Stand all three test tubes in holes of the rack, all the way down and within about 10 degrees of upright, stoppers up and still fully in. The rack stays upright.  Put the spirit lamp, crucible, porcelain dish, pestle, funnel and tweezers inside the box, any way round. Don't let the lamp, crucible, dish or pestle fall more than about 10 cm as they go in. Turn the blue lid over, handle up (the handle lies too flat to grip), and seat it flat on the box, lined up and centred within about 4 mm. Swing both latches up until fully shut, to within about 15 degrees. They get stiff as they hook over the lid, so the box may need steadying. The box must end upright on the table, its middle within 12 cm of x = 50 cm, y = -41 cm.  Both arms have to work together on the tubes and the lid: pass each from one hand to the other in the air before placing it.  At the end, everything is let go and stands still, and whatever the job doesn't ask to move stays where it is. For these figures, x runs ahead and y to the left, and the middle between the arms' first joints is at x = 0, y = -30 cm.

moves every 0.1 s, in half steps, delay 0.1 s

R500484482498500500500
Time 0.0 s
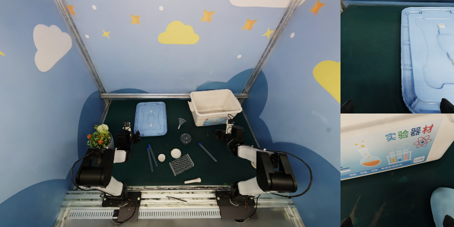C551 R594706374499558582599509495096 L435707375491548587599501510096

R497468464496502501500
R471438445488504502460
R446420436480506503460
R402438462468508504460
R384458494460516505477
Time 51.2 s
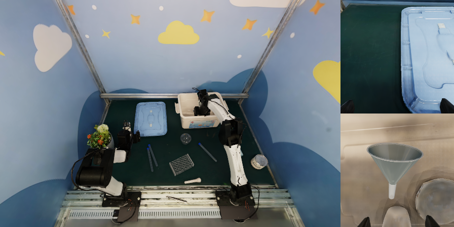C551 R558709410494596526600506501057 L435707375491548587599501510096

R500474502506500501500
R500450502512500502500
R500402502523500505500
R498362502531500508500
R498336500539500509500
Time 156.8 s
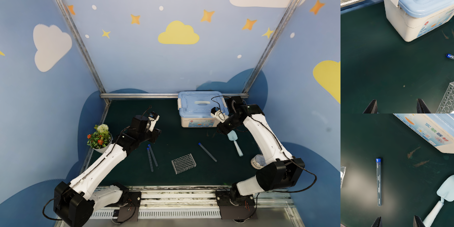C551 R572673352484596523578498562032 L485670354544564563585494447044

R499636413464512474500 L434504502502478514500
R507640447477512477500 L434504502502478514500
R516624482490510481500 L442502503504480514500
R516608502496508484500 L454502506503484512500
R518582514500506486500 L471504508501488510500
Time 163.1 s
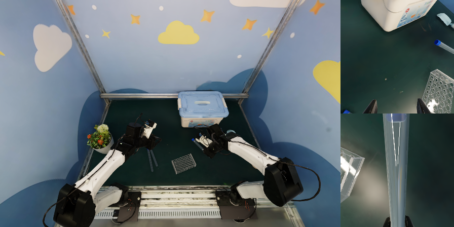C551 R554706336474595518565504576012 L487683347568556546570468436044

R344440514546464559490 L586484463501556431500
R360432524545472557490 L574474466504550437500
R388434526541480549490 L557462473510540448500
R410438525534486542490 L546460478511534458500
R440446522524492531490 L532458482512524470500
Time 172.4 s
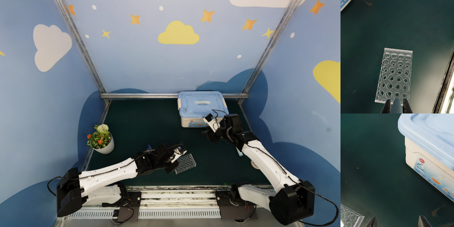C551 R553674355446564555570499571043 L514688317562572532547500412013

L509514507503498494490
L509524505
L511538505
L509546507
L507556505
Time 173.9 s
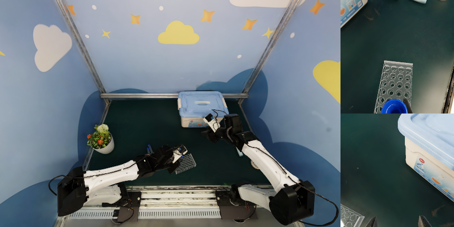C551 R553674355446564555570499571043 L518688319569562536546500411013

L481562490488500520490
L481562490488500520490
L481562490488500520490
L480562488488500520490
L480562488488500520490
L500500500500500500490
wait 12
L498492498
L498482498502500498490
L492480497506500487490
L487478496513500476490
L490482497515500472490
L496484501513500474490
L502490504508500483490
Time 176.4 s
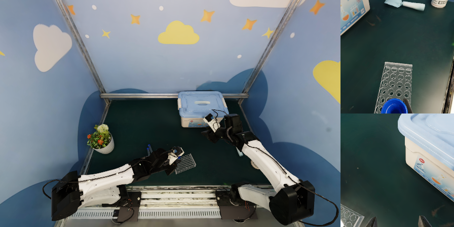C551 R553674355446564555570499571043 L516688318574555539546500411013

L505492505507500489490
L507494505505500491490
L507494505503500494490
L507494505503500494490
L507494505503500494490
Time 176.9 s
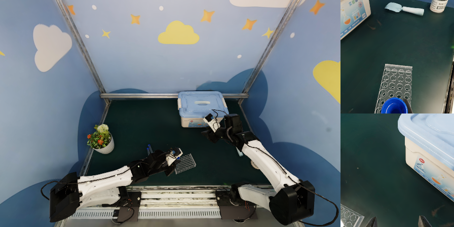C551 R553674355446564555570499571043 L515688317576552540546500411013

L507494505503500494490
L507494505
L507494505
L504494503
L502492504
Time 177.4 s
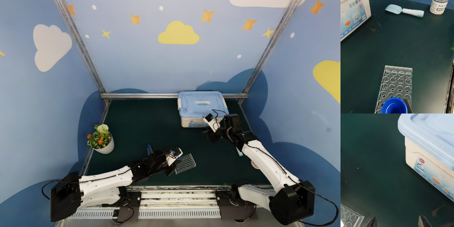C551 R553674355446564555570499571043 L516688318577550540546500411013

L502492502
L500492502
L500494502
L500496502
L500496500
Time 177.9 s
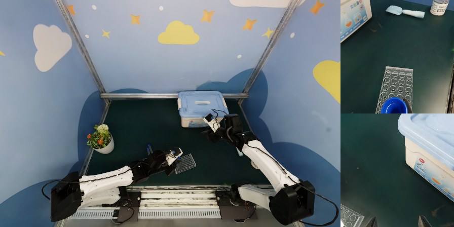C551 R553674355446564555570499571043 L516688318577549541547500412013

L502496500
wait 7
L502496498
L504496498502500498490
L504500498
L504506498
L502512498
L499522496
L498528496
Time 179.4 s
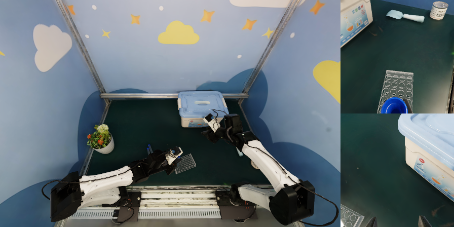C551 R553674355446564555570499571043 L517686319578547542547500412013

L498530496
L498524496
L498520496
L498520496
L498520496
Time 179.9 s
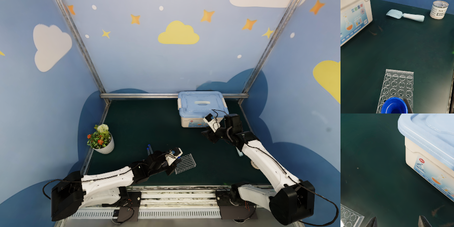C551 R553674355446564555570499571043 L517688319578546542547500412013

L498520496
L498520496
L498520496
L498520496497498504490
L496518497495498505490
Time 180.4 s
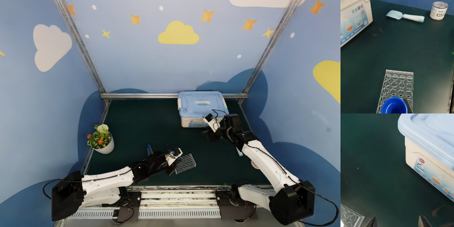C551 R553674355446564555570499571043 L517688319578546542547501412013

L496518497495500505490
L496520497495500505490
L496518499495500505490
L496518499495500505490
L494516497495500507490
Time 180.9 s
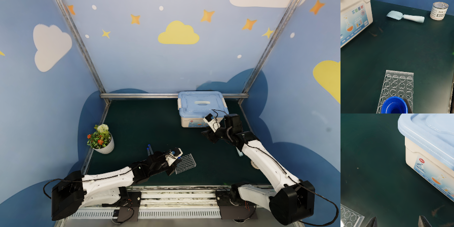C551 R553674355446564555570499571043 L517688319578545542547501412013

L493514495495500507490
L491512493495500507490
L489510493495500507490
L489514495495500507490
L489518495495500507490
L491520495495500507490
L491524493495500507490
L491524495495500507490
L491522495495500507490
L489522495495500507490
L491522495495500507490
L491522495495500507490
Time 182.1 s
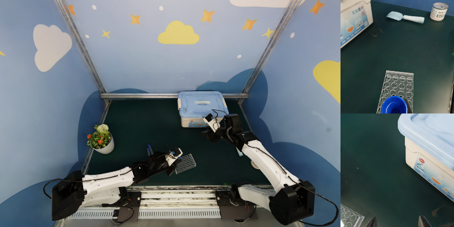C551 R553674355446564555570499571043 L517688319579545542547501412013

L491522495495500507490
L489524495495500507490
L489522495495500507490
L491522495495500509490
L491524493493500509490
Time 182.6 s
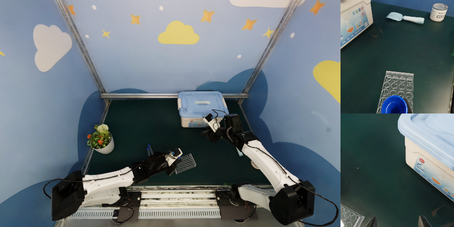C551 R553674355446564555570499571043 L517688319579544543547501412013

L491522493493500509490
L489522495495500509490
L491522495495500509490
L489512493495500509490
L489502493495500509490
L485504492495500509490
L487502494495498507490
L494490497
L498482500
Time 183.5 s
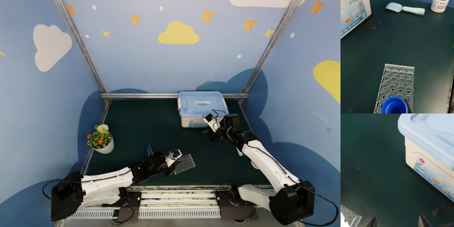C551 R553674355446564555570499571043 L515691317576550541547500412013

L502474502503500494490
L504470503505500491490
L504468503505500489490
L507468505507500489490
L509468505507500489490
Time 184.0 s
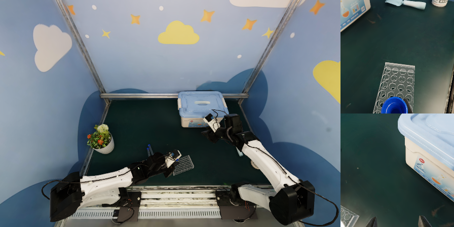C551 R553674355446564555570499571043 L514692317575553540547500412013

L511472505505500491490
L511476505505500491490
L509478507505500491490
L509478507505500491490
L509480505503500494490
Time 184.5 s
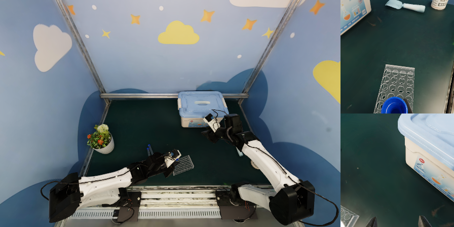C551 R553674355446564555570499571043 L514691317576551540547500412013

L508484503503500494490
L506486503
L506488503
L504492501
L502494502
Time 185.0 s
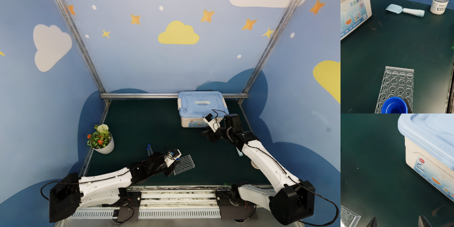C551 R553674355446564555570499571043 L515689317577549541547500412013

L500496502
hold
hold
hold
hold
hold
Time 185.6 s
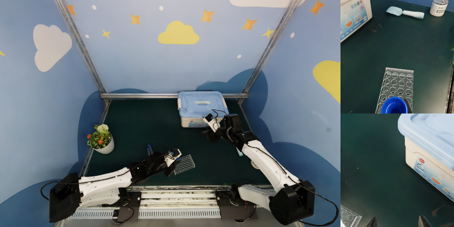C551 R553674355446564555570499571043 L515688317578548541547500412013

L498504498
L498504498
L498514498
L498524498
L500532498
L498546498
L492558497497500508490
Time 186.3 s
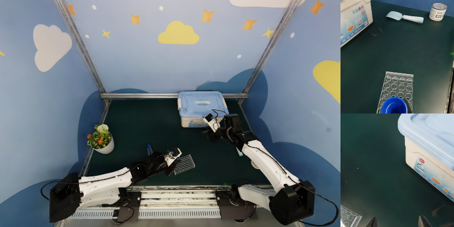C551 R553674355446564555570499571043 L516687318579545542547500412013

L489560495497500508490
L487560494495500511490
L485562494494500513490
L483562492494500515490
L483560492494500515490
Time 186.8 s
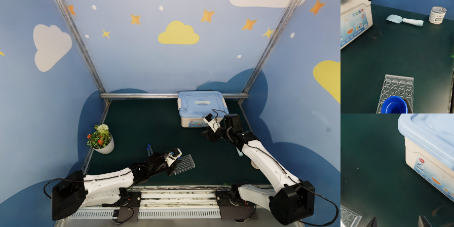C551 R553674355446564555570499571043 L517688318580542543547500412013

L483558492494500517490
L483558492492500517490
L481556492494500517490
L481556492494500517490
L481554492494500517490
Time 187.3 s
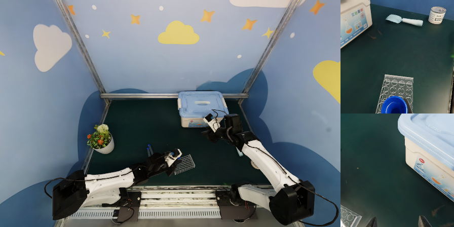C551 R553674355446564555570499571043 L517689318581541542547499412013

L483550494494498517490
L483542494494498515490
L488528498495498511490
L492516497497500506490
L496508499
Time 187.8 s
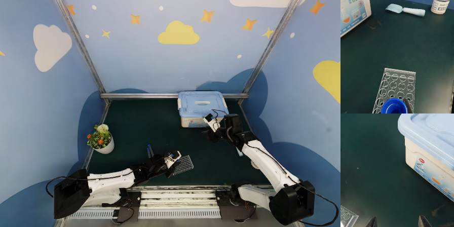C551 R553674355446564555570499571043 L515695318578547542547500412013

hold
hold
L500502498500500502518
L500502498500500502518
L500500500500500500514
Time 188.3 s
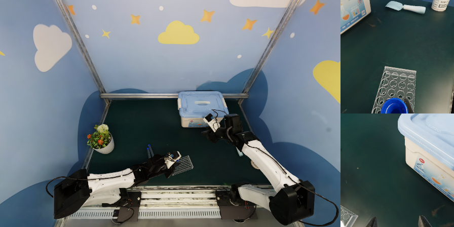C551 R553674355446564555570499571043 L514697317577550541547500412022

L509480505505500491500
L515468508506500487500
L515466508506500487500
L502464502506500487500
L487464494505500489500
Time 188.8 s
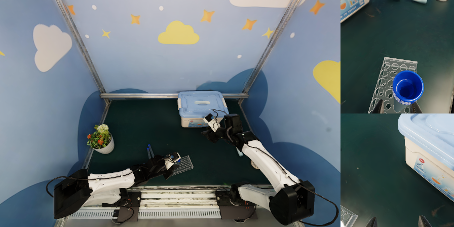C551 R553674355446564555570499571043 L513699317575553540547500412030

L474464485505500491500
L463476478
L463498480
L468512484495500509500
L468526490486490514500
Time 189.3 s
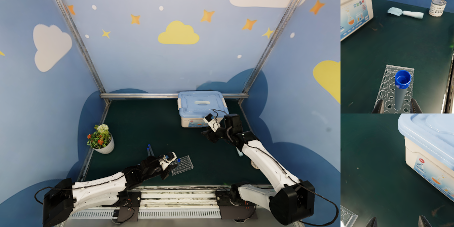C551 R553674355446564555570499571043 L510690315579544542547500412030

L465530496476480515500
L456534502462462519500
L447528509452448520500
L443520513448438519500
L436524516444432521500
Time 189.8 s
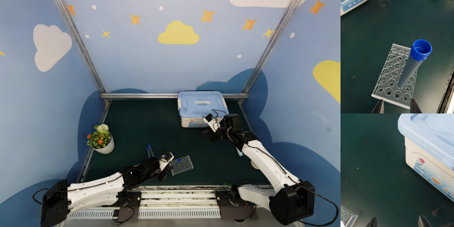C551 R553674355446564555570499571043 L504696314567559545560492421030

L429538513439430526500
L423544510437430528500
L418540508437428528500
L418538504439428528500
L419536498437428528500
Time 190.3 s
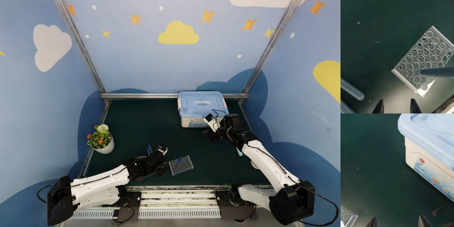C551 R553674355446564555570499571043 L494701318540582542587481455030

L422536492437430528500
L424534487435432526500
L423530482437434526500
L431526479440440524500
L438520474446446521500
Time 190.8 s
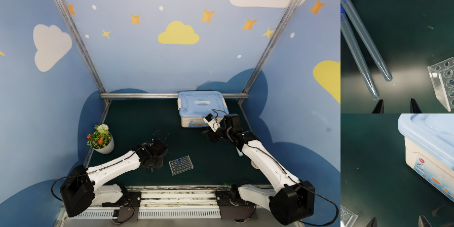C551 R553674355446564555570499571043 L482707321512597522599487501030

L450514470456458518500
L456508469462466515500
L468502470471478512500
L474498473479484509500
L481496474485490508500
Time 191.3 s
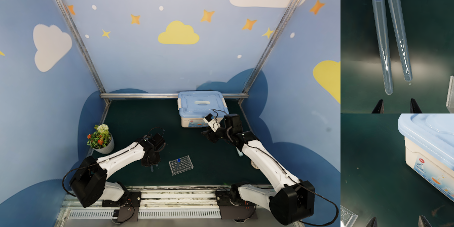C551 R553674355446564555570499571043 L477710321503600505597496523030

L483496478487492508500
L483494480487492508500
L483494480487492508500
L483496480489494507500
L484500482491496507500
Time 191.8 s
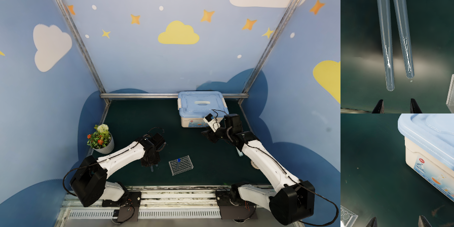C551 R553674355446564555570499571043 L476709320502600503597497525030

L488502487493498505500
L493502493
hold
hold
hold
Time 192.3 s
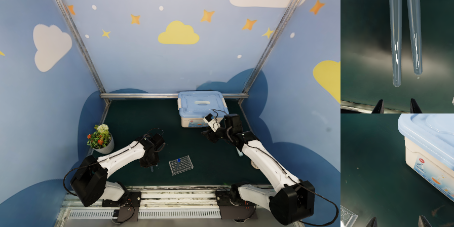C551 R553674355446564555570499571043 L474709318500600499596501527030

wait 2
L501522504
L499546506
L497564504
L494576501
L500560502
L505546505
L505532505506502497500
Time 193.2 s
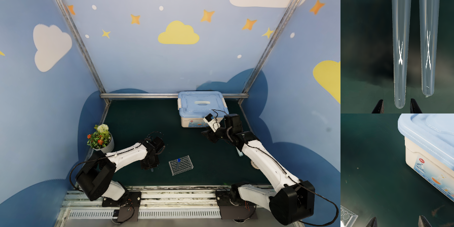C551 R553674355446564555570499571043 L474719318498600497596502528030

L500526502
L498520498
L496516497
L495514495
L493512493
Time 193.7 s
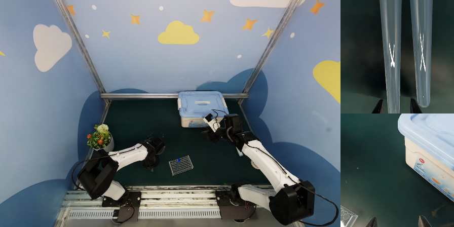C551 R553674355446564555570499571043 L475721319500600500596500528030

L493512491
L493512491
L493510493
L496506497
hold
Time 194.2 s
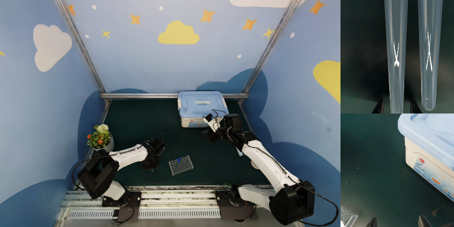C551 R553674355446564555570499571043 L474723318500600499596500528030

hold
hold
hold
L498500500500502500493
L498500500500502500493
L500500500500500500486
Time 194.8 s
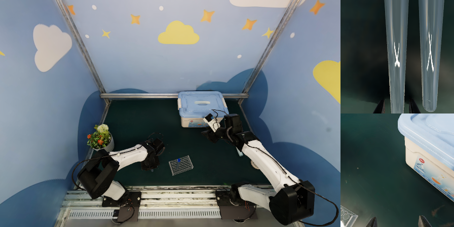C551 R553674355446564555570499571043 L474723318500600499596501527025

L500500500500500500486
L500500500500500500489
L500500500500500500491
L500500500500500500492
L500500500500500500495
